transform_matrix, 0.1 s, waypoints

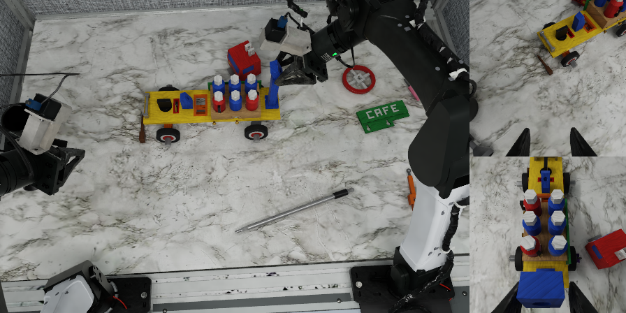R 406 -79 180, 1 69 -73, 100 -2 -1, 43. L 239 312 212, 58 -34 -74, -51 -86 0, 37. Camera -24 27 790, 38 -1 -93, -5 -100 -1
right matrix: 0.022 1.000 0.008 0.406 0.728 -0.021 0.685 -0.079 0.685 -0.009 -0.728 0.180; gripper: 0.043
left matrix: 0.643 -0.505 0.576 0.239 -0.375 -0.863 -0.338 0.312 0.668 0.002 -0.744 0.212; gripper: 0.037

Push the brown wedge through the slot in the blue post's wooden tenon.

right matrix: 0.009 1.000 0.004 0.398 0.702 -0.009 0.712 -0.107 0.712 -0.003 -0.703 0.233; gripper: 0.044
left matrix: 0.645 -0.504 0.575 0.239 -0.375 -0.864 -0.337 0.312 0.666 0.002 -0.746 0.212; gripper: 0.038
